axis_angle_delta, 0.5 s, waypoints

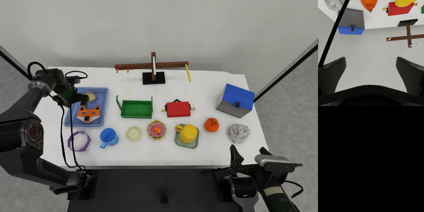R 109 -310 323, 90 -1 -45, 4 100 7, 99. L 328 382 199, 2 5 -100, -6 100 4, 68. Camera -4 5 859, 46 -1 -89, 2 -100 2

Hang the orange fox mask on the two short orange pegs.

left position: 1.8 3.0 -14.2; rotation: -0.22 0.98 0.04 17.4; gripper: 6.7
